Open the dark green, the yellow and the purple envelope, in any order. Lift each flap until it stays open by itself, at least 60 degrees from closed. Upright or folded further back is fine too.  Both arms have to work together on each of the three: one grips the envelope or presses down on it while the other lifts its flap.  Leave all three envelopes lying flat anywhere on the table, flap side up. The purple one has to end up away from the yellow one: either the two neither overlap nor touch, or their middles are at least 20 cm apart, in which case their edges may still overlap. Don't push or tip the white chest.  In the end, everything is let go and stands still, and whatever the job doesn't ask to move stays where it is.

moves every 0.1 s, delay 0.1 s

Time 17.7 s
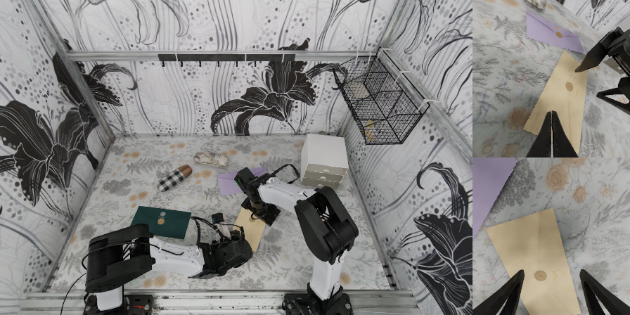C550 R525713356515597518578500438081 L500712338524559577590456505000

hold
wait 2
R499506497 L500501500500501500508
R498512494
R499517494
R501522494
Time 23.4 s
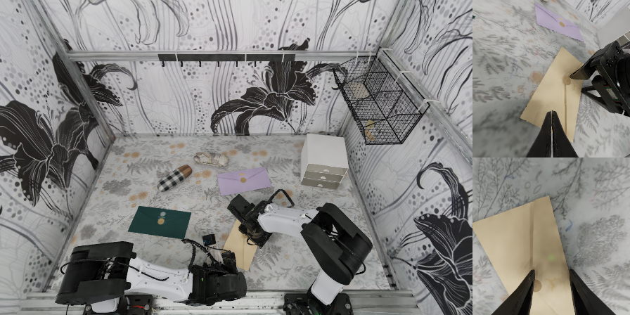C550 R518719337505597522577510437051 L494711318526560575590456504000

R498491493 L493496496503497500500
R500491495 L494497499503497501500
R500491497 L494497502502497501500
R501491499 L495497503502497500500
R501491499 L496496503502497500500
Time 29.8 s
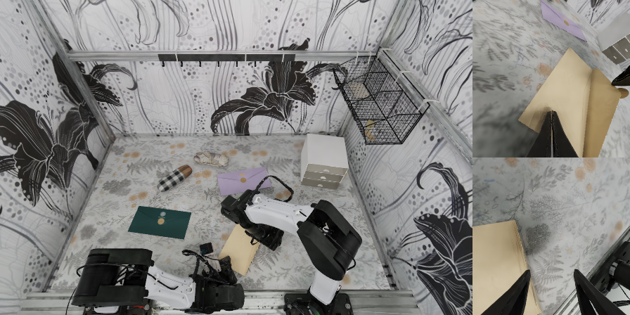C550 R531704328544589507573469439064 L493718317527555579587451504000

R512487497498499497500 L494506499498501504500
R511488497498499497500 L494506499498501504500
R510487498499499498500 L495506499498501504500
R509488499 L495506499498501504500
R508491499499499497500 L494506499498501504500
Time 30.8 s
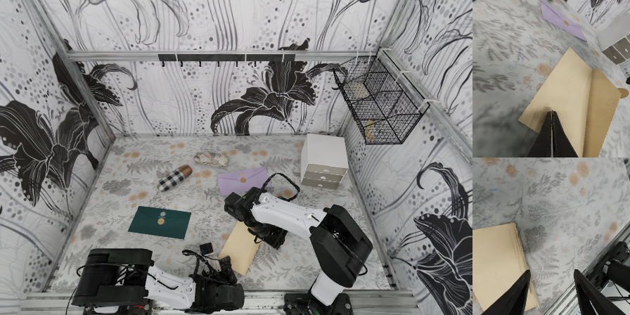C550 R533700328542590508574471439064 L493718317527555579587451504000

R505498499 L494506499498501504500
R503499499 L494506499498501504500
L495506499498501504500
L494506499498501504500
L495506499498501504500
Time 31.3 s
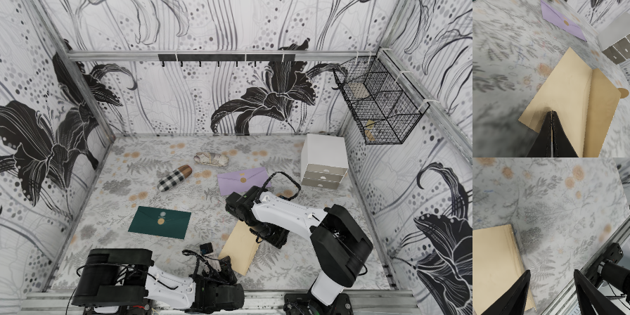C550 R535699328545589507573468440064 L493718317527555579587451504000

L494506499498501504500
L494506499498501504500
R499498504501499501495 L497492501498501504500
R499495508501497502495 L500477504498501504500
R499493511501495503492 L502464507498501504500
R499494509501496503492 L507463507
R499494516502492506492 L517459514503503496500
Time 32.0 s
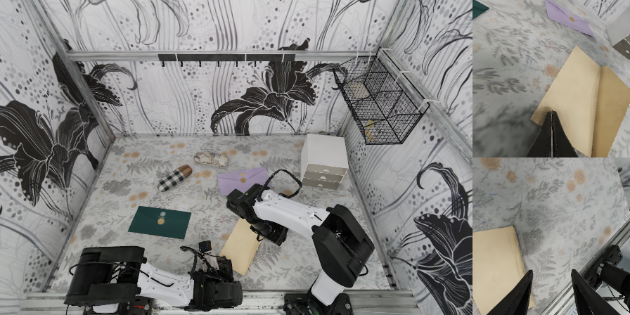C550 R535697329543590508575469441055 L489717317521562576592462506000

R499493524503488508492 L524458520505505493500
R498493531505485510492 L529456533506509492500
R495493534505483511492 L534454542507513491500
R492496528505485509492 L537455537508512489500
R491498526504486508492 L539457539509515490514
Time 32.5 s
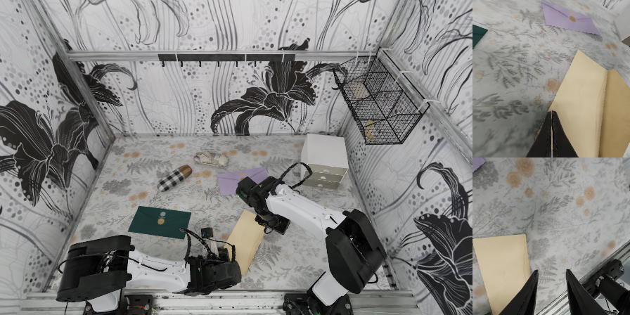C550 R537694337534593515584477450040 L488714325520566572596471501000

R489499524504487509492 L540457542510517490514
R490498526504487510492 L540456550511518490509
R489498522504490510492 L539455543511515489500
R488499522504489510492 L542455543512517490515
R487499523504488511492 L545454547513518490515
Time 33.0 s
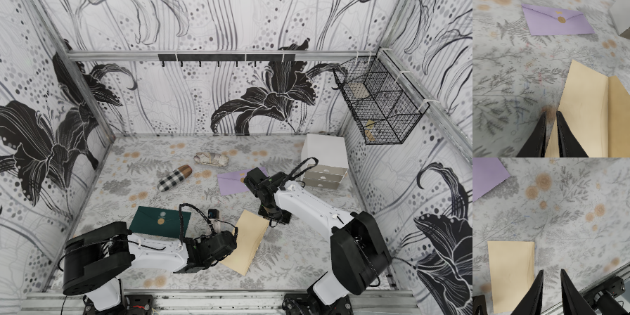C550 R538694344527594520590483461025 L490714337528570566596475486017

R488499519504491510492 L540454541513514488508
R488499521504490510492 L539453545514514489500
R487499517504492509492 L537452536514512488500
R488500520504491510494 L539451547515513488514
R488500523505490510495 L538451554515515489514
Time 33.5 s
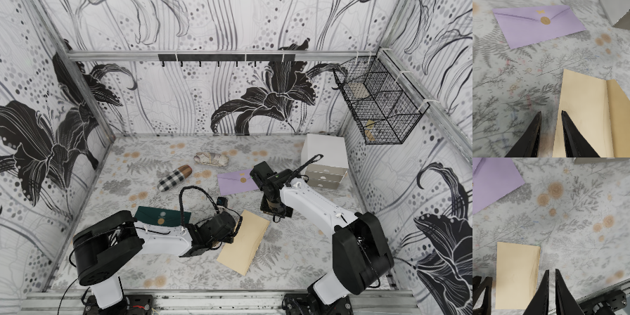C550 R538694349519595523594489469009 L495714347536572560593478470031

R488500520504491509495 L535452547515512489508
R488501522505490510500 L535451550516513490500
R487501518504491509500 L533451539516511489500
R487502522504491510500 L534452549516513490515
R487504524504489510500 L532454556517514492515
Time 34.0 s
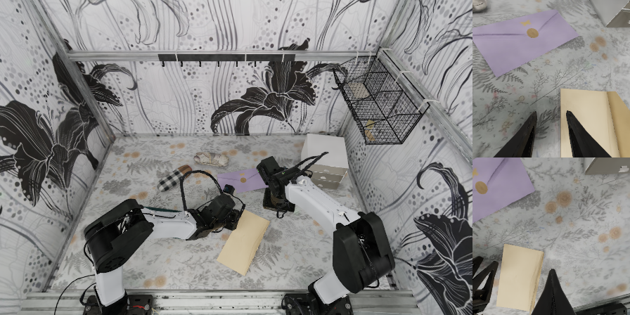C550 R538694354511596526597495477000 L499714358543572554588479457045

R487504521504491509500 L530454549516511491507
R487505523504490510500 L529455550517513492500
R486506520504491509500 L526455539516511492500
R488508523504490509500 L528456550517512493515
R487509525504489510500 L527458557517514494515
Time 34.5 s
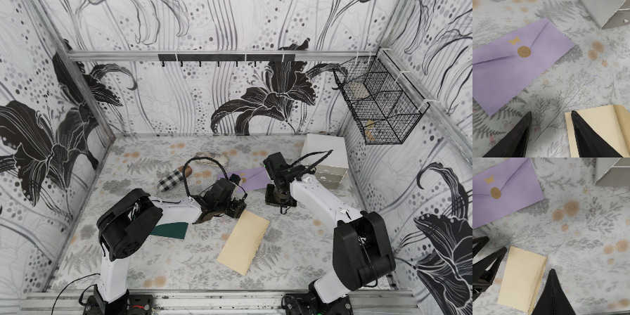C550 R538694358503596529599502485000 L503714369550573547581480445060

R487511528504488510500 L529458564517516495508
R487509524504489509500 L524459554517513495500
R486508525504488510500 L523460551517514496500
R486507528505488511500 L525463551517516496500
R487508531506487512500 L527463561517517496500
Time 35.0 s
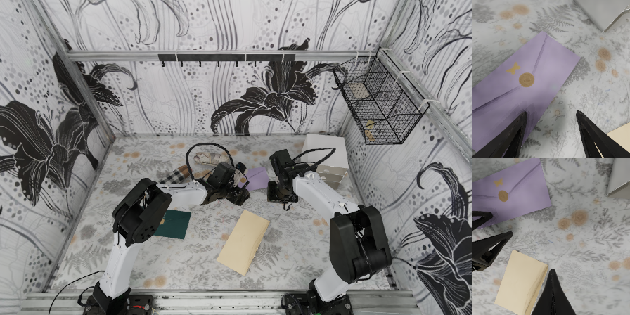C550 R539697364494596529600508494000 L507715384555573540572483432070

R487506528506489510500 L521463553517514496500
R485505526506489510500 L517464548516513496500
R485504525506489510500 L518465542516512497500
R486505525506490510500 L520466543516512496500
R487505523506491509500 L516468540516510496500
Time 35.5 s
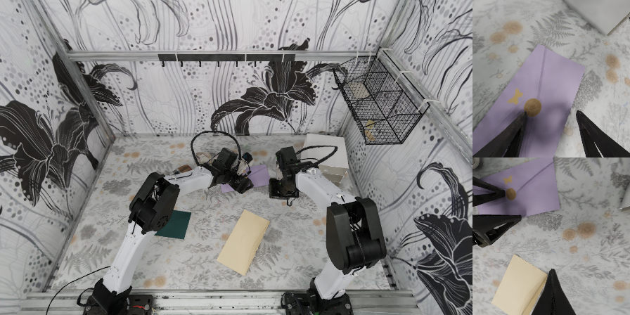C550 R539700369485595529599514504000 L512717397560573532560486421070

R486504521506492508500 L513468537515508496500
R486502519505494507500 L510468530514505496500
R488502518505495507500 L510470529514504496500
R489503517505495507500 L509471527513503496500
R489505516505495507500 L510473530514503495500
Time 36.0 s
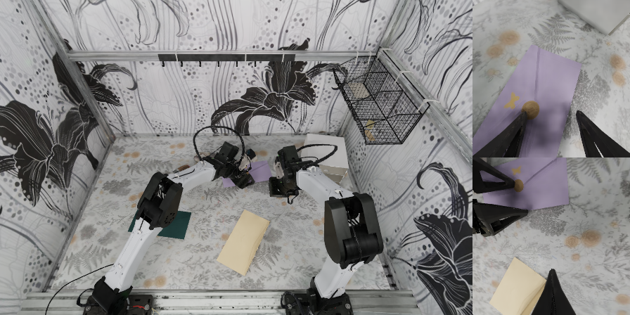C550 R538701372480594529598518509000 L514717402561574528552489416070

R489506516504495507500 L509474530513502495500
R489507515504495507500 L508476530513502495500
R489507514504496506500 L507477529513502496500
R489504513504496506500 L506477527513501496500
R489503512504497506500 L505477524512500496500
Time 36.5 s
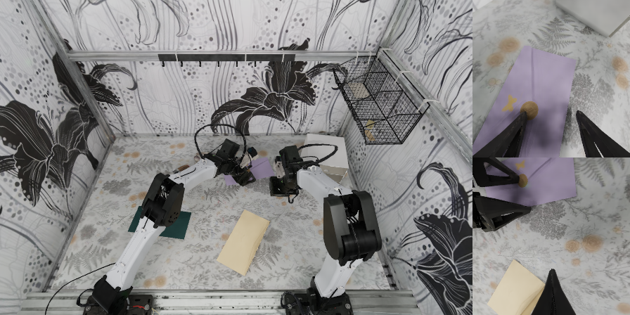C550 R538702374478593530597519512000 L515717405563573526549489413070

R489504511503497505500 L505477523512499496500
R490504511503498505500 L505476523512499496500
R490504510503498505500 L505476523512499496500
R492502509503498505500 L505477523512499496500
R494500507503498503500 L504477521511499496500
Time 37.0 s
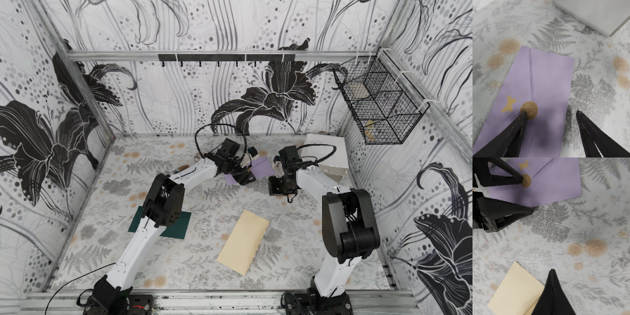C550 R537704375475592530597522513000 L516717406563573526548490413070

R496500504 L504477518511498496500
R499501501 L505478516510499496500
L506480511508500496500
L505483506505500497500
R501502498 L504486503503500497500
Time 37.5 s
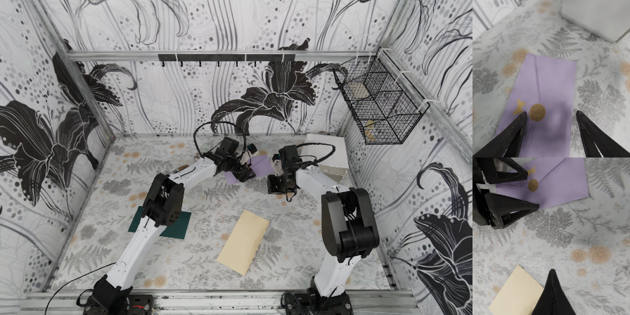C550 R535703377472590533596524515000 L516715410564570532549496413070

R501502498 L503488501
R501502498 L502490500
R501501498 L502491499
R501501498 L501492498
R501501498 L501492498
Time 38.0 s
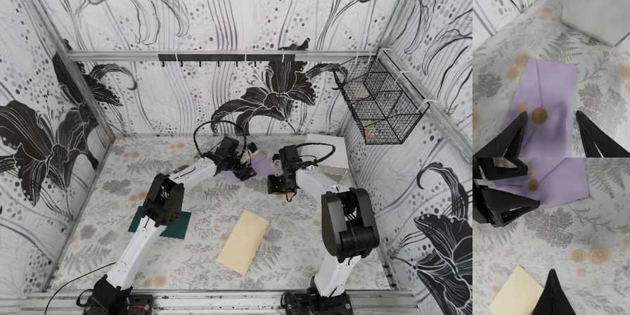C550 R535703377472590533596524515000 L516714411565568534549497413070

R501501498 L501492498
R501501498 L501494498
R501501498 L501499498
R500501498 L500504497
L500505497
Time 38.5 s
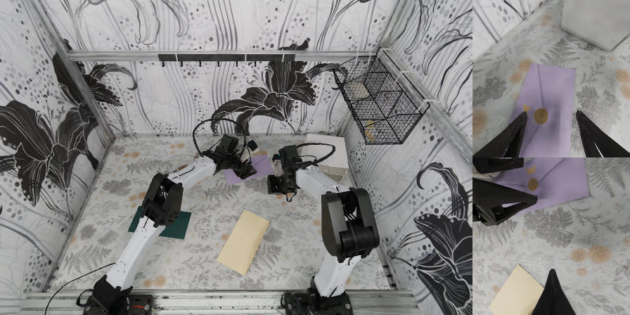C550 R535703377472591532596524515000 L517711411565567535549498413070

L500505497
L500505497
L500505498
L500505498
L500505498
L500504499
L500504499
L500504499
L500504500
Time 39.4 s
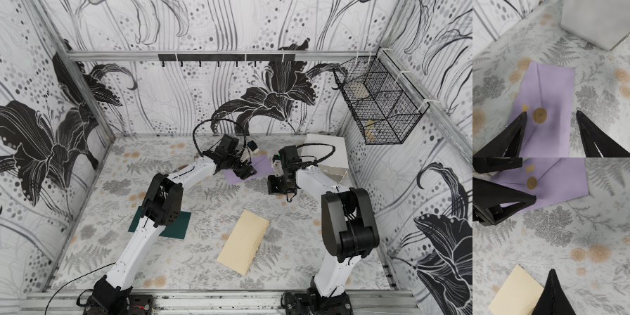C550 R535703377473591532596523515000 L516711411565567534549497413070

L500503500
R496495512501500500514 L496495496
R492489523503499499514 L491487493
R488487537505498497523 L485481489500499500500
R485484545507497496514 L482468489503498499500
R483487545507497496507 L482460492505498498500
R484491543507496496514 L478459494507497497500
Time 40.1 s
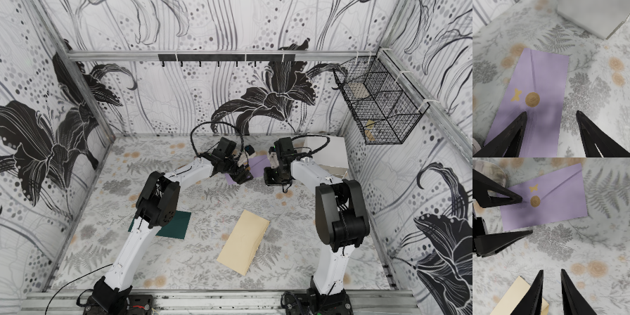C550 R532701389475590535596520517027 L511710403563572530549494413070

R485494543507496495514 L473465493506497497500
R485495543507496495507 L470472490505496498500
R484496544507496495514 L470475490505496498500
R484498544508496495514 L471476489506496497500
R484499543507496495508 L472477489506496497500
